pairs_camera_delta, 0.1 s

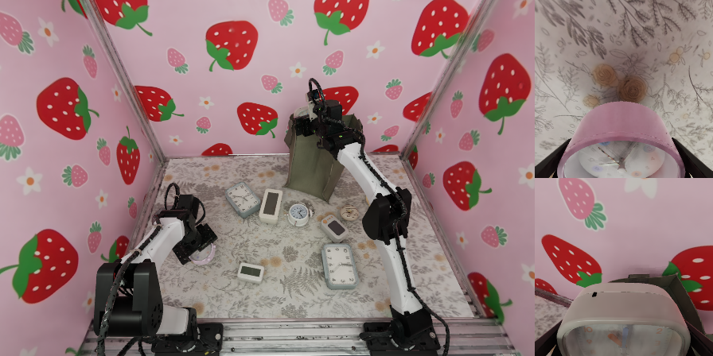R 146 -226 949, -28 -51 81, 95 -30 13, 90. L -227 241 871, 5 54 84, 76 -57 32, 86. Camera 886, -2 -65 -76

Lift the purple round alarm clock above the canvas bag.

R: position x=+7 y=-28 z=-13 rotation rx=+7.1 ry=-2.1 rz=+3.9 grip=-41 | L: position x=+21 y=-34 z=-13 rotation rx=+4.5 ry=+0.1 rz=-2.9 grip=-41
